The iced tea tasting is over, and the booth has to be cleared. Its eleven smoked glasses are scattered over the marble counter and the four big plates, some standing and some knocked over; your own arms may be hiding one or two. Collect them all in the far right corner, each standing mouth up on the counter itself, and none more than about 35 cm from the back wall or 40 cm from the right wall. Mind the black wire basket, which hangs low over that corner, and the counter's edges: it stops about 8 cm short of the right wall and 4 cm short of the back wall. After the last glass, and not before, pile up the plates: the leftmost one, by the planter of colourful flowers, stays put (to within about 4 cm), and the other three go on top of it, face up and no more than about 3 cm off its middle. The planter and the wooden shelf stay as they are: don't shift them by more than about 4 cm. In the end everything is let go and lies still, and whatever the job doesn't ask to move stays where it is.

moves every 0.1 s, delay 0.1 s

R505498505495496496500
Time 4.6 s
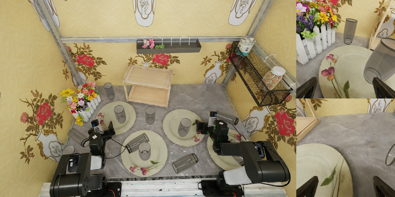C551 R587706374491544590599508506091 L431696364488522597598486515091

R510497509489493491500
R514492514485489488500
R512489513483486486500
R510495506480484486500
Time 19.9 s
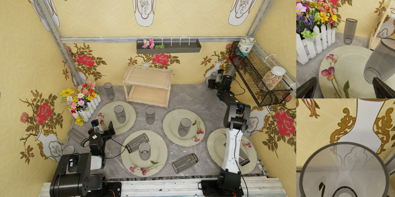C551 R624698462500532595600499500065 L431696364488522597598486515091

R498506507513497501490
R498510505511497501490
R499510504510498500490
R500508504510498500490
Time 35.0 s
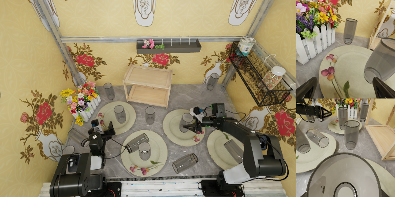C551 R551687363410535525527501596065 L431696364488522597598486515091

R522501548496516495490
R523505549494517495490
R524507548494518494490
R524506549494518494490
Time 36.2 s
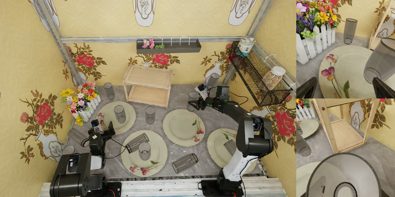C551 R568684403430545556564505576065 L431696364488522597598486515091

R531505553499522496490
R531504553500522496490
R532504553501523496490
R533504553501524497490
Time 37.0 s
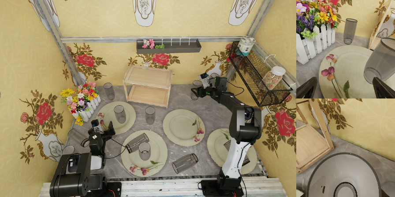C551 R581685430453547574585504552065 L431696364488522597598486515091

R536501553505525498490
R537502552506526498490
R537502552507526498490
R534501548507525498490
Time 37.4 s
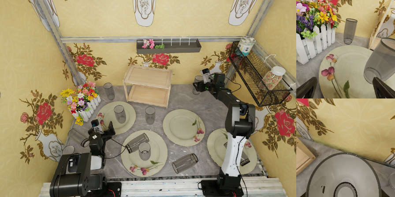C551 R588687444467546582593503536065 L431696364488522597598486515091

R534503547508526498490
R534504545509526499490
R534505543510525499490
R526503531508520499490
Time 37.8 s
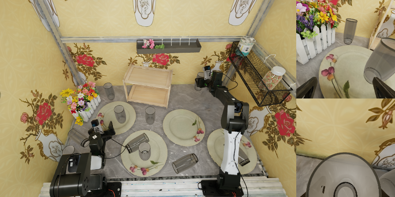C551 R596690456482543589598502518065 L431696364488522597598486515091

R520506521507516498490
R515507515507513498490
R512507515508511498490
R511508514508510498490
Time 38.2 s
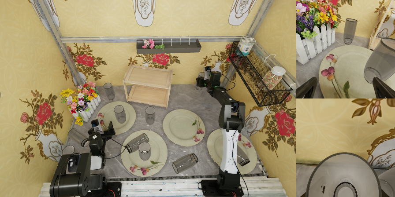C551 R599695459489542590599503511065 L431696364488522597598486515091

R510508513507509498490
R509503511507509498490
R509502510506508497490
R508501509506508497490
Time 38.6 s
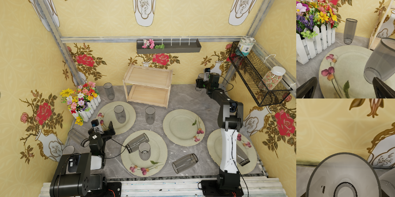C551 R599698460491541591600503509065 L431696364488522597598486515091

R507504508506507497490
R507507508506507498490
R507508507505507498490
R507508506504507498490
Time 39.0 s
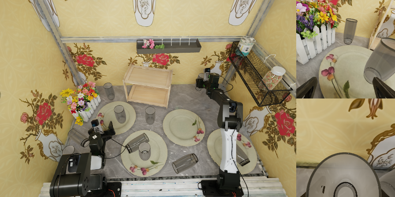C551 R599698461491540591600502509065 L431696364488522597598486515091

R507508505504507498490
R507507505504507498490
R507507505504507498490
R507508504503507498490
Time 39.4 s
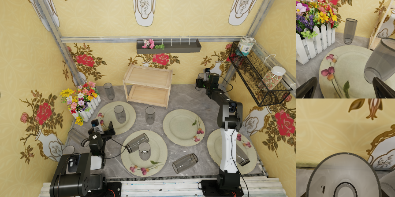C551 R599698461492538592600502508065 L431696364488522597598486515091

R506509503502506498490
R506506502501505498490
R505501501501504499490
R504501500
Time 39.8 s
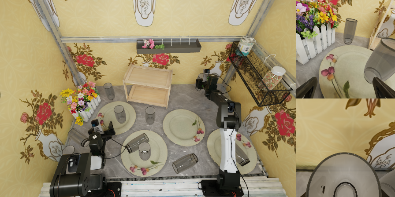C551 R600700462496536593600500504065 L431696364488522597598486515091

R503501500
hold
hold
hold
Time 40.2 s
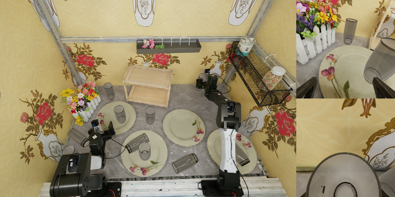C551 R601700462498536593600500502065 L431696364488522597598486515091

R500501500499499500519
R500501500499499500519
R500501500499499500517
R499502499
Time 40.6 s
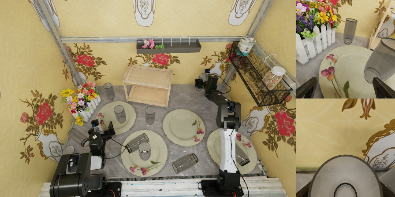C551 R601699462498535594600500502083 L431696364488522597598486515091

R500498485
R500493471
R500487458
R499471467
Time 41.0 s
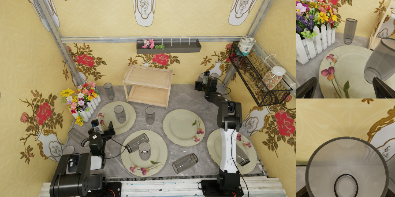C551 R600707454498543590600501502083 L431696364488522597598486515091

R498453472508498499500
R496451472509497499500
R487462464505492499500
R479470463503488499500
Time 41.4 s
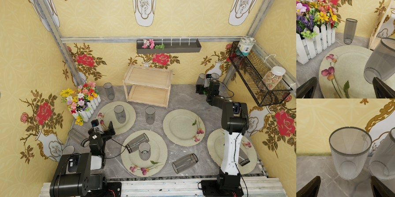C551 R599699445496540592600501504083 L431696364488522597598486515091

R473474464502485499500
R466478465501482499500
R462480466501480499500
R462482469501480499500
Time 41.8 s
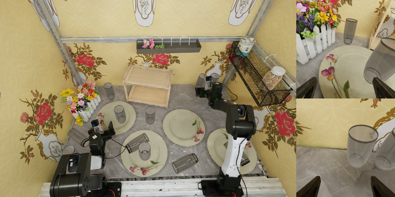C551 R593695435484541590599501517083 L431696364488522597598486515091

R458485468501479499500
R457487466501478499500
R460489467500480499500
R460488465500479499500
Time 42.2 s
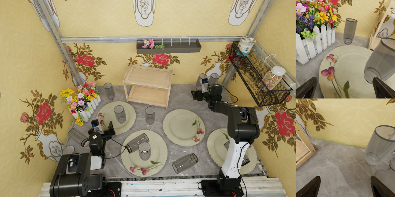C551 R582694427468541585594501535083 L431696364488522597598486515091

R459488464500479500500
R461491463500479500500
R460494462499479500500
R459495460499479500500
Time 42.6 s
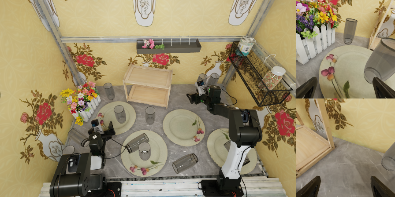C551 R571692419453540579586501551083 L431696364488522597598486515091

R462496461499480500500
R461495459499479500500
R462495458499479500500
R461496456499478500500
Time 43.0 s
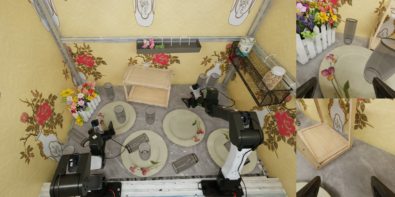C551 R561691411440539569576501565083 L431696364488522597598486515091

R460496455499478501500
R460497454499478501500
R461497454499478501500
R462498453499478501500
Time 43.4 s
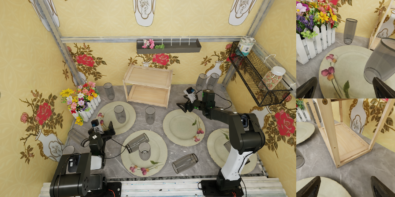C551 R549691401427539557562501579083 L431696364488522597598486515091

R462497453499478501500
R463498452499479502500
R463499453499479502500
R463500454499480502500
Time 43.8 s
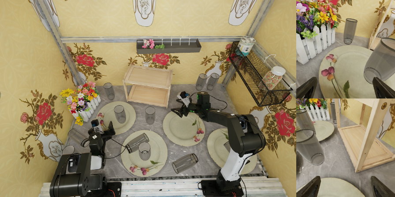C551 R537691390417537542545501589083 L431696364488522597598486515091

R465499458499481502500
R472499464499484501500
R476501470499487501500
R480503476498490501500
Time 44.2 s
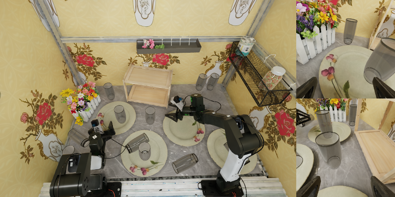C551 R527691383411536530532500595083 L431696364488522597598486515091

R481504479498492501500
R486504483498493500500
R488507487497495500500
R490509491497496500500
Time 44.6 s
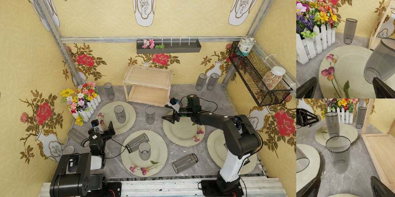C551 R522690379410535525526499596083 L431696364488522597598486515091

R490509493497497500500
R490508494497498500500
R491505496497498500500
R491505498
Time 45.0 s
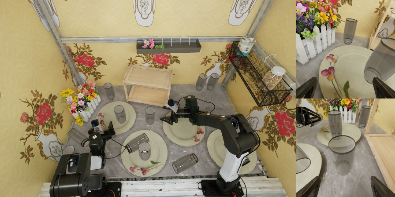C551 R519692378409535523524499597083 L431696364488522597598486515091

R493505499
R495504498
R497503497
R499502497
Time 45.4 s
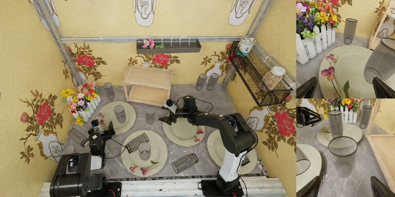C551 R517693378409535522523499597083 L431696364488522597598486515091

R499502497
R499502497
R499502497
R500502497
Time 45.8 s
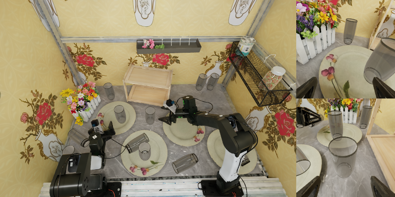C551 R517693378409535522523500597083 L431696364488522597598486515091

R500503498
R501502498
hold
hold
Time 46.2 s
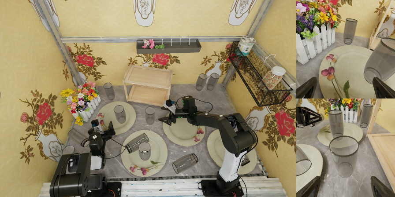C551 R517693378409536521523502597083 L431696364488522597598486515091

hold
hold
hold
R489503502501500500508
R478507504501500500508
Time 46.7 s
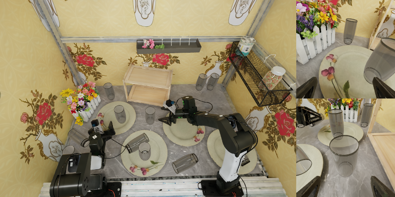C551 R517694378409536521523502597086 L431696364488522597598486515091

R469510507
R469511509
R479507510
R484503511502503501500
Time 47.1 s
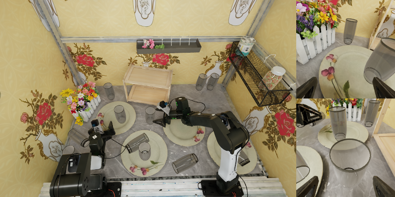C551 R507698378409537519521503598090 L431696364488522597598486515091

R486501511503503501500
R486502510503502501500
R490502507
R492502506
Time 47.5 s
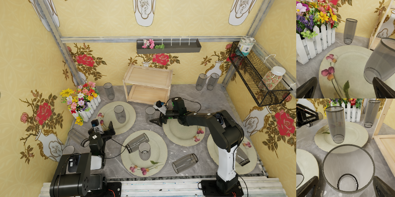C551 R503699379409537520522503597090 L431696364488522597598486515091

R492502507
R491501507
R490502506
R490503505
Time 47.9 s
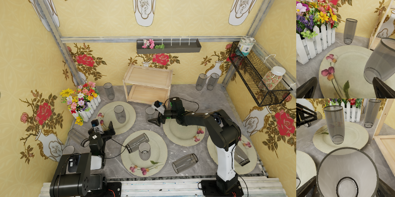C551 R501700380409537520523502597090 L431696364488522597598486515091

R492502505
R494501505
R497500505
R498499505
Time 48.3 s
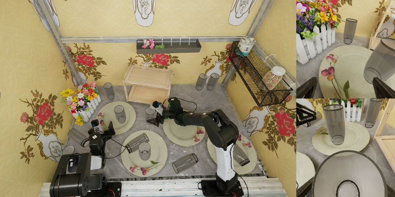C551 R499701381409537520523502597090 L431696364488522597598486515091

R498499504
R499500504
R499500503
R499500502
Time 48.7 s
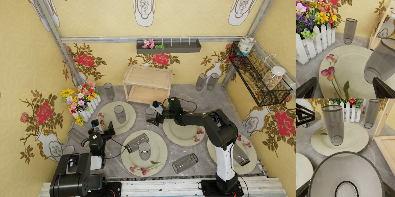C551 R499701381409537521523501597090 L431696364488522597598486515091

hold
hold
hold
hold
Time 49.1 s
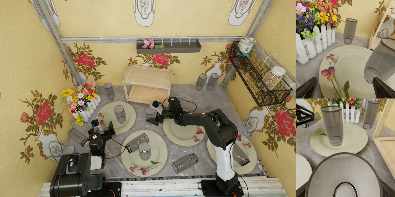C551 R499700382409536522524501597090 L431696364488522597598486515091

hold
R500500499499500500460
R500500499499500500460
R500500499500500500460
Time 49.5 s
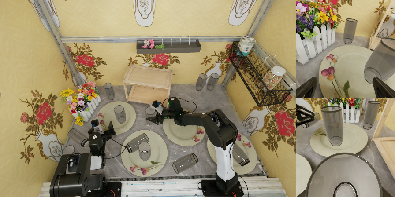C551 R499700382409536522524501597064 L431696364488522597598486515091

R500500499500500500460
R500499499500500500460
R500499499500500500460
R500485499
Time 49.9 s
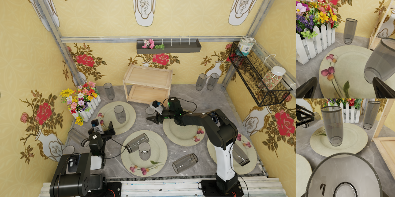C551 R499700382409536522524501597064 L431696364488522597598486515091

R500470499
R500471499
R501472499
R500472500503499502490
R500472501504499503490
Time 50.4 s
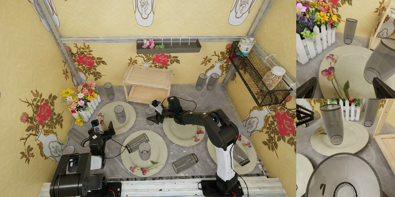C551 R499700381410539521524504597064 L431696364488522597598486515091

R500472501504499503490
R500472501505499503490
R499473501505499504490
R498476503506499504490
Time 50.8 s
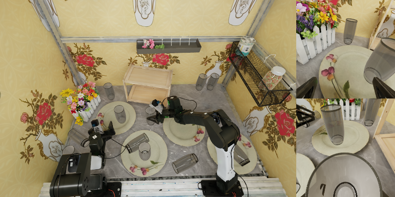C551 R499697381410539521524504597064 L431696364488522597598486515091

R498485503504499503490
R499494502502499502490
hold
hold
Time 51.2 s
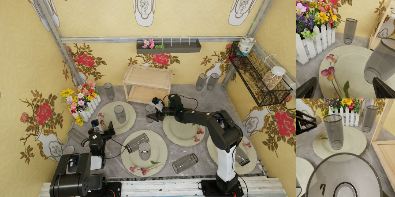C551 R498693382410537521524502597064 L431696364488522597598486515091

hold
hold
R500503499
R500503499
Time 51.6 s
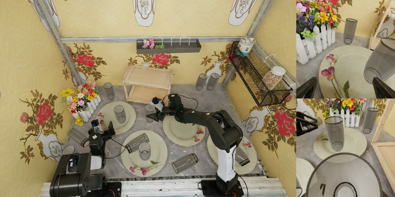C551 R498692382409536521523501597064 L431696364488522597598486515091

R500504499
R501504500
R501504500
R501504500
R506500509500507501490
R512495520501515502490
R519491527502522503490
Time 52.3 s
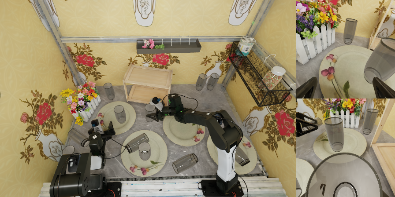C551 R498692383409534524525501597064 L431696364488522597598486515091

R526487531502527503490
R533480530503529503490
R536473528504530503490
R543471523504530502490
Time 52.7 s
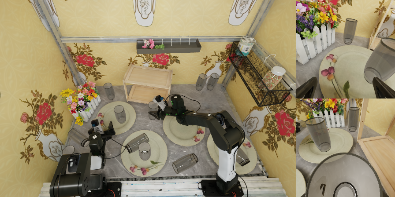C551 R505691389417534543547502588064 L431696364488522597598486515091

R548474519504531501490
R540482514502524500490
R543489512501523499490
R546493510500522498490
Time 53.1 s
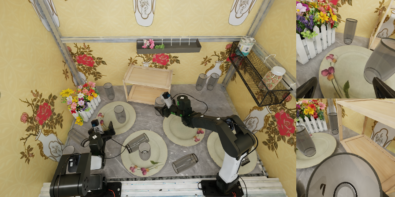C551 R516685392428533561565500576064 L431696364488522597598486515091

R549497507499522498490
R551497511499522497490
R552497514499521497490
R545500512499518497490
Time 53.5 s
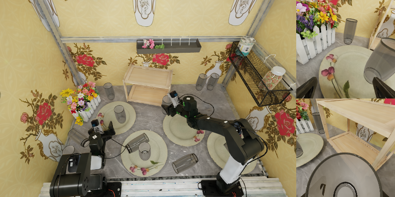C551 R529684394440534572577499564064 L431696364488522597598486515091

R544502516498517497490
R543503521498517497490
R534502518498514498490
R531500526499514498490
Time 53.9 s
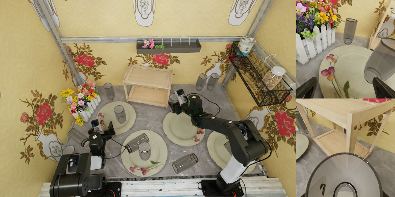C551 R541685399451537579585498553064 L431696364488522597598486515091

R529498533500513498490
R530498542500514499490
R527503535499513498490
R526508535498513498490
